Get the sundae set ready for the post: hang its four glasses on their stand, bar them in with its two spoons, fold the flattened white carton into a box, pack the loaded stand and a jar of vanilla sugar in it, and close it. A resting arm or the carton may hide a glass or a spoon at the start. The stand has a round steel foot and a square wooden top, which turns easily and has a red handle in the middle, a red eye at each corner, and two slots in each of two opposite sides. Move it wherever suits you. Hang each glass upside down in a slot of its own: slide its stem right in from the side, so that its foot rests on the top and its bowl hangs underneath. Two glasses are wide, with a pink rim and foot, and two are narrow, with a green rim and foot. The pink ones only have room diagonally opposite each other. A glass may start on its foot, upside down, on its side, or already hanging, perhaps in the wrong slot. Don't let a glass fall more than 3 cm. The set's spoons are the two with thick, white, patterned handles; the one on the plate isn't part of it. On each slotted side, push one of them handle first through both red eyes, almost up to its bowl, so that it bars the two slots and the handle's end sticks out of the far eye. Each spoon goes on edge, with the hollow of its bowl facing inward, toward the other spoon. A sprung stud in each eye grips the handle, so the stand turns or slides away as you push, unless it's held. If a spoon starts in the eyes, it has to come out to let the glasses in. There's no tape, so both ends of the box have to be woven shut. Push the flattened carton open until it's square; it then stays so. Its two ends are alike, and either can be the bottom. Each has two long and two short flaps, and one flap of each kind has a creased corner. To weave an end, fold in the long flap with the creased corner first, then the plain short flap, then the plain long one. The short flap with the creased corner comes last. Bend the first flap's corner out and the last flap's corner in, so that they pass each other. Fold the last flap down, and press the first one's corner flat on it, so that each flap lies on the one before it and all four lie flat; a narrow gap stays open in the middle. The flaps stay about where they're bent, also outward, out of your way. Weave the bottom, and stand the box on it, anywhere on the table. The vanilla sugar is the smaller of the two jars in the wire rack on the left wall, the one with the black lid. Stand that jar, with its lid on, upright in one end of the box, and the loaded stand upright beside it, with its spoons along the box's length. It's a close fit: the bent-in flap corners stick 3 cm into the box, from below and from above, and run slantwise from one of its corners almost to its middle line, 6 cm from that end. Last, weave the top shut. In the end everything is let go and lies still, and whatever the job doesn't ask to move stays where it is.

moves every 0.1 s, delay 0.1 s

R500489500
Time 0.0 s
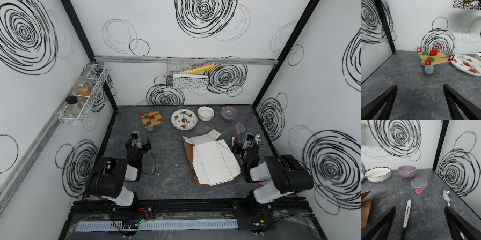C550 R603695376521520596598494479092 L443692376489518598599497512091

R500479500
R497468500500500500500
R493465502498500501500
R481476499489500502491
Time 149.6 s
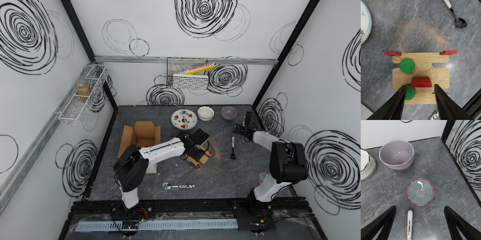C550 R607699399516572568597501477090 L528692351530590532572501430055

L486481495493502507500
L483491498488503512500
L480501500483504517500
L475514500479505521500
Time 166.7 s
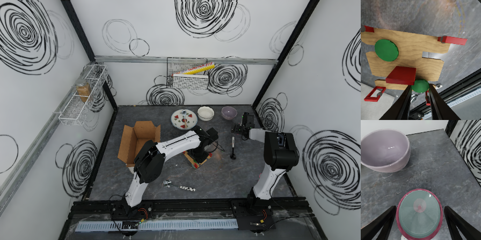C550 R610710408516573566597501476091 L527698342502600504571501430034

R501498506
R501499505
R501499504
R501500504
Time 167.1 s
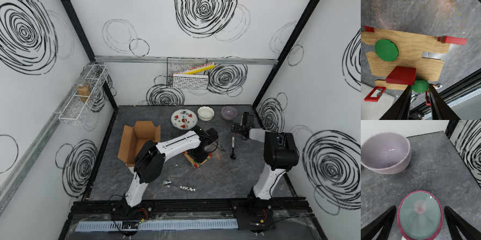C550 R610710409516572567597501476091 L527698342502600504571501430034

R500500503
R500499503
R500498502
R500498501
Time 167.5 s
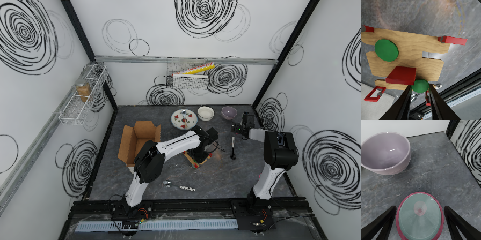C550 R610710409515572568597501477091 L527698342502600504571501430034

hold
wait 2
R500501499500500500495
R500501499500500500495
R500501499500500500490
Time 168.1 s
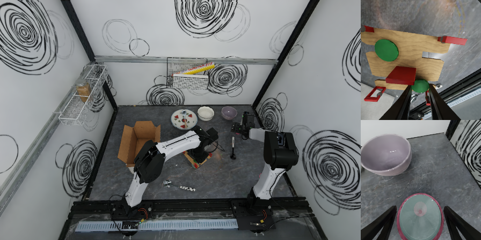C550 R610709410515572568597501477087 L527698342502600504571501430034

R500501499499500500490
R500501499499500500490
R500501499499500500490
R500501499499500500490
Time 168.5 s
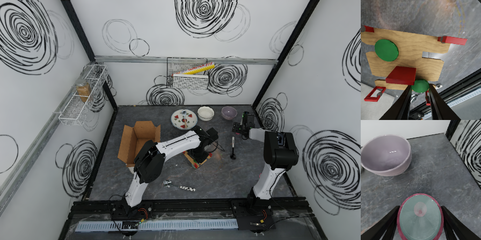C550 R610709410515572568597501477072 L527698342502600504571501430034

R500501499499500500490
R500501499499500500490
R500501499499500500495
R500501499499500500495
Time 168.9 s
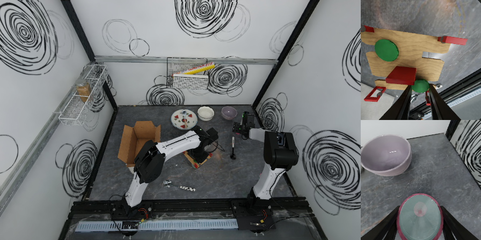C550 R610709410515572568597501477071 L527698342502600504571501430034

R500501499499500500495
R500501499500500500505
hold
hold
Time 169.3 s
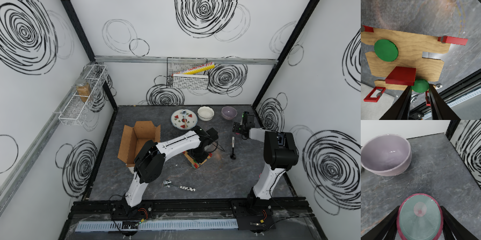C550 R610709410515572568597501477071 L527698342502600504571501430034

R500489499 L500500500500500500514
R500478499 L500500500500500500509
R498466499 L500500500500500500505
R497454498501500502500
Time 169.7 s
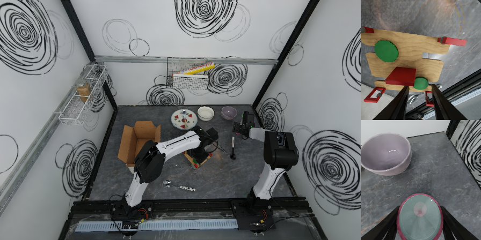C550 R610709409515574565597500477071 L527698342502600504571501430043

R486449497505499509500
R476452493506498516500
R463460487506497526500 L499490500
R453465484506497533500 L499479499
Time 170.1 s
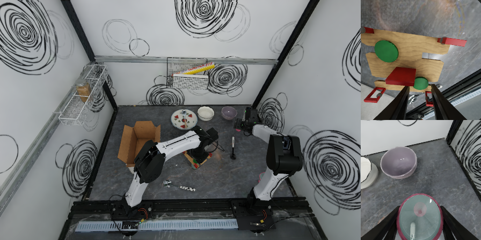C550 R605696408506573568597511479071 L527697342502600504571501430043

R446466482506496537500 L498469500
R443467479506496539500 L495466499498499500500
R440468478505495540500 L490472502495495495500
R438467478505495541500 L487478506492492489500
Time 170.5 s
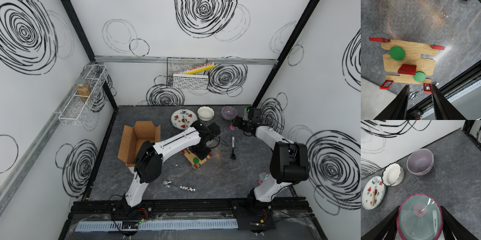C550 R592688402481568571588544481071 L530687344507600506572499430043

R438464481506495542500 L483479514489487480500
R439461482508495542500 L484470519489484471500
R440457483509495542500 L489461522490483464506
R440455483510495542500 L495457523491482460506
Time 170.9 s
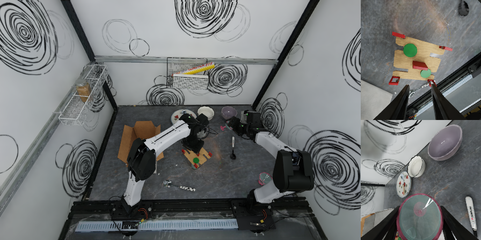C550 R576682395456555571566574484071 L522683351526597498580477445045

R441451484511495541500 L500461521492484461506
R443449484511495542500 L502465518492486463500
R445446484512495542500 L505466516493489466500
R447444483512496542500 L505466514494490468500
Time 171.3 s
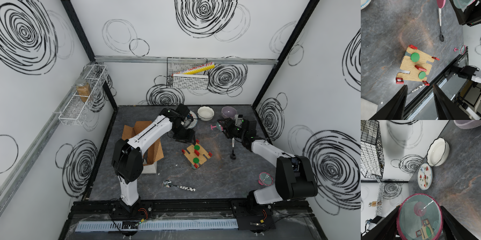C550 R559676390437533571535593487071 L519676359556583498577447464051

R449442482513496542500 L502462517495488466500
R453441482513497541500 L499459520494486464500
R464447486512499536500 L496453525494484460500
R474455489510500531500 L496449528494483458500
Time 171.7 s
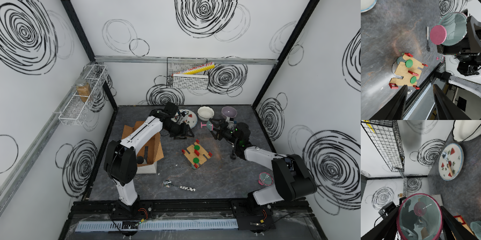C550 R542666384427505568501600493071 L517670366577563503563424482051

R488465493508502522500 L496448526495484458505
R496472495507502515500 L497446525496485459505
R501478496506502510500 L498448521499489465500
R501485496505502506500 L498450517501491470500
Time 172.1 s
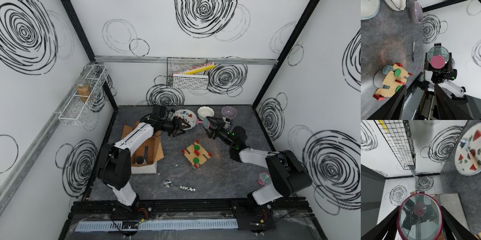C550 R539659384428491569486599497071 L514664374592536516536407503055

R500489496504501505500 L499457509504495479500
R500492495503501504500 L499465502506498486500
R499493496503500503500 L498470498507500491500
R499495497 L497476496507501494500
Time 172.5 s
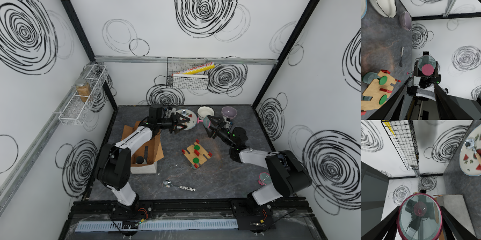C550 R539658383429488569482598499071 L515658378595522522522402505055

R500496498 L497481495506501496500
L496484494505501496500
L496487495505501497500
L498492497503501498500
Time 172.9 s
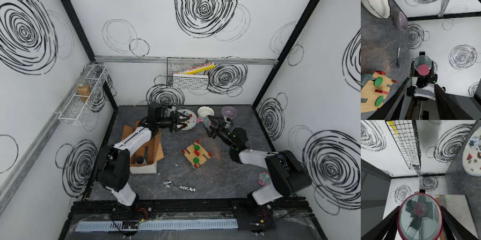C550 R539657383429486569481598501071 L514654377596518522518402501055

L500498499
hold
L500503500
L500503500
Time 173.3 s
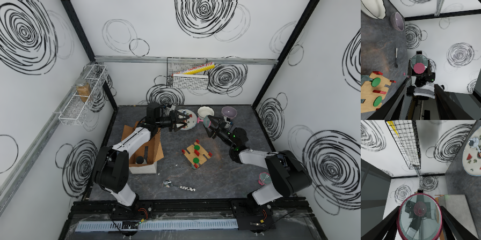C550 R539657383429486569481598501071 L514653377596517521517401500055

L500503500
L500502501
L500502501
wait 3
L508503503
L517504505
L528505508
L536505511
L535500513502499500495
L529497513503498500495
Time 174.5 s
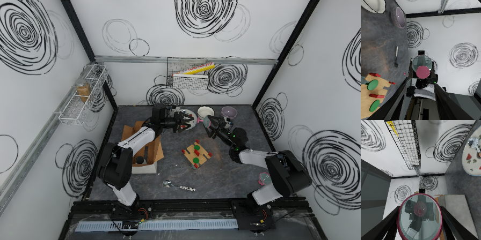C550 R539657383429486569481598501071 L523656377596519519519402502054

L521495513504497499500
L518496512503497499500
L513496510503497499500
L509495508502497499500
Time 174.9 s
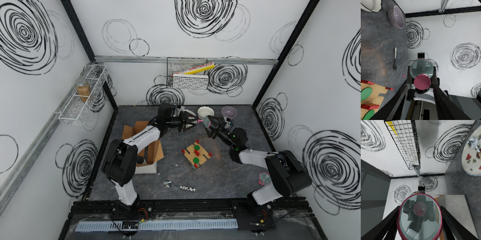C550 R539657383429486569481598500071 L528657379596519520519402502051

L506494507502498499500
L506494506503498499500
L506494505503499499500
L506495505
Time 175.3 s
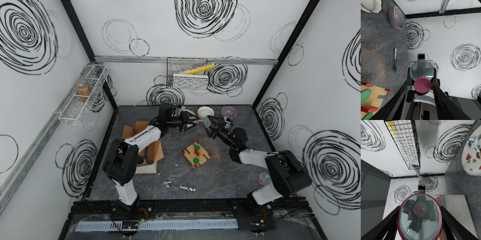C550 R539657383429486569481598500071 L528657380596519521519402501051

L505496504
L503498503
L501500502
hold
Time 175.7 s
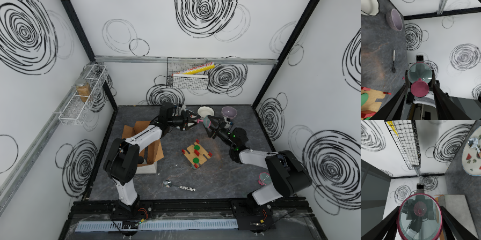C550 R539657383429486569481598501071 L529655381596518522518402499051

hold
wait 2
L501500498500500500493
L503501496500500500493
L503501496
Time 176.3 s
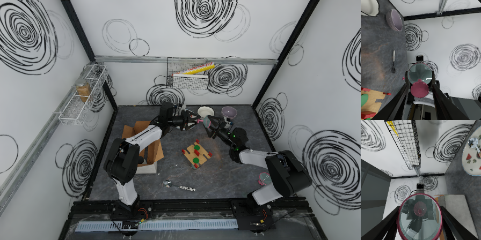C550 R539657383429486569481598501071 L529655381596517522518402499045

L501502497
L499502498499500500493
L498502499499500500493
L498503499499500501486
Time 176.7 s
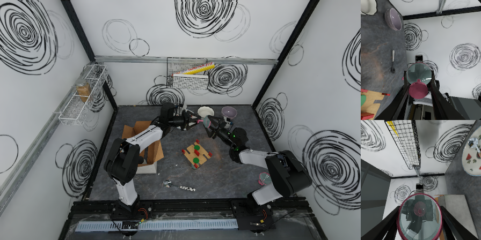C550 R539657383429486569481598501071 L530655381596517522518402499038

L498503499499500501486
R500502501 L499502499500500500486
R500502501 L499502499499500500493
R500502501 L499502498499500500493
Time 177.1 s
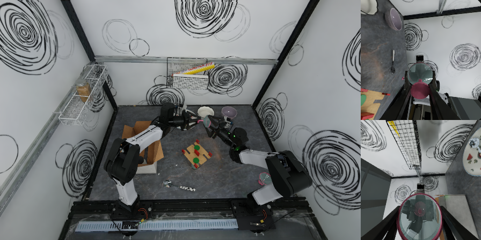C550 R539656383429486569481598501071 L530655381596517522518402499034

R500502501 L499502499499500500493
R500502501 L499502498
L499502498
L500501498
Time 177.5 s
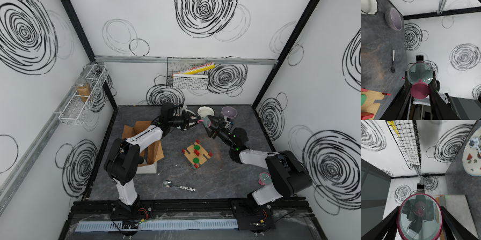C550 R539657383429486569481598501071 L530656380596517522518402500034

hold
hold
hold
R500500501500500500521
R500500501500500500521
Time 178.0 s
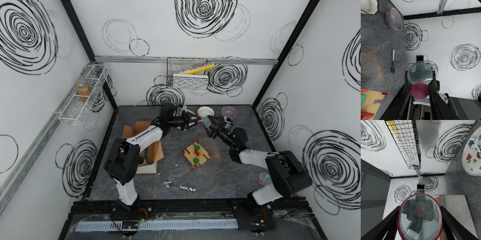C550 R539657383429486569482598501077 L530656380596517522518402500034

R500500501500500500513
L500497500
L500496500
L500496500
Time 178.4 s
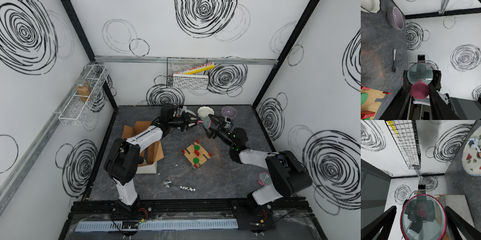C550 R539657383429486569482598500090 L530657380596518522518402501034

R508502493 L500496500
R516503484 L500496500
R526505474 L500496500
R532499467 L500496500
R533498466499501496500 L500496500
R531502467496502490500 L500496500
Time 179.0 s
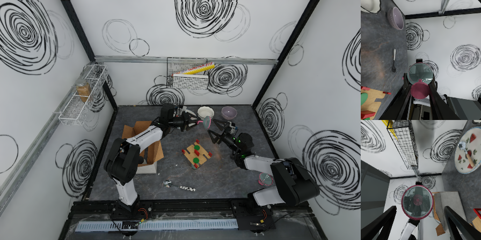C550 R549660374430488570483599499090 L530657380596518522518402501034

R535514464489504480500 L492495500
R540532461481506472500 L483493501502500500490
R546552457472508465500 L476494508505499506490
R549565454466509462500 L470497517507498511490
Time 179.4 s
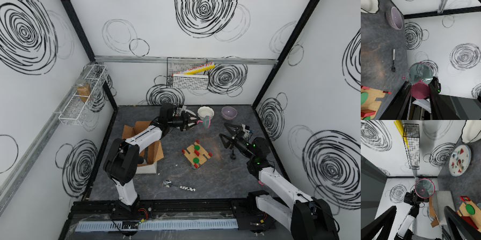C550 R561656363435502576502600499090 L527655380596518522519402498034

R553567450463510459500 L471502523509499518490
R558569442461511457500 L472506524511500523490
R560567434461511456500 L477518518510503527490
R562565430462511455500 L479536513507505531490
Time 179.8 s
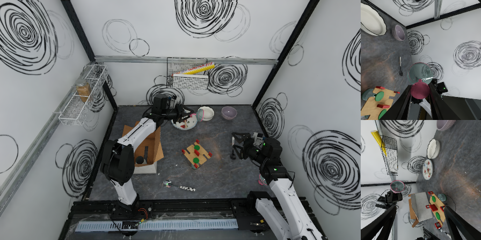C550 R577668353454542578535590472090 L519647388592528527533408481034

R561562428462510456500 L482549506503508534490
R560557429464510457500 L482551500502509534490
R560549431466510458500 L481548496503511534490
R562541433469510458500 L481544493503512534490
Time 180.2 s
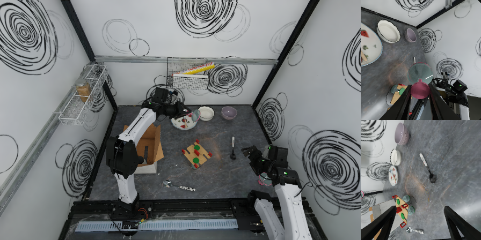C550 R595684336488577563560556443090 L515653390583550524556423469034

R559534438472510461500 L482542493504512534490
R555531442474510464500 L482542491503513534490
R544528450477508470500 L482543489503513534490
R536522459481507476500 L483542489503513534490
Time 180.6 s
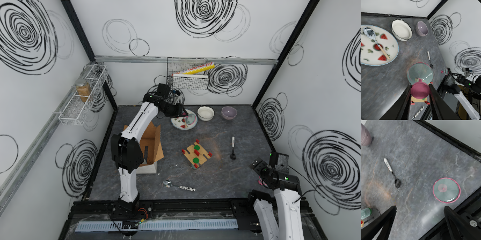C550 R611693322522586545568519429090 L511658390568570523571445455034

R524513471486505484500 L483542488503513534490
R516507480491504490500 L482541489503513534490
R509504486494503494500 L482543486502514533490
R505504487495503496500 L481545483502515533490
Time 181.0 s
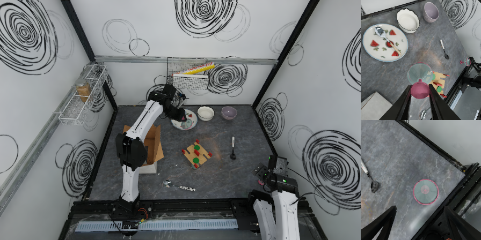C550 R616695318534586538568506427090 L508665387549584521575471441034

R504505488496502497500 L482551474500517532490
R503505488496503498500 L482559466498518532490
R502504491496502499500 L484560463497517528490
R501503494497502500500 L487550468500515522490
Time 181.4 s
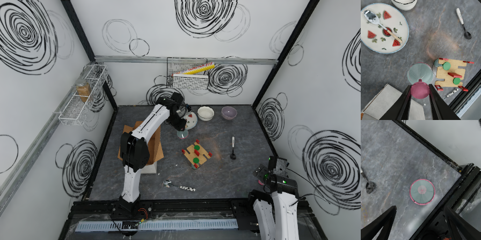C550 R617696316536586535567502426090 L505682377526596512568490427034

R501502497 L492541480503509514490
R500501499 L495538489503505508490
L502530490503501505490
L507521488502500503490
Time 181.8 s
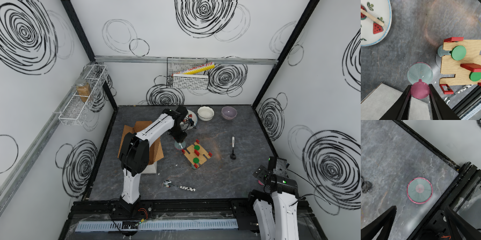C550 R618696315537587534567501425090 L504695371518598510561497421033

L511510484502499502490
L512502482
L504500487500497502490
L498502492499496503490
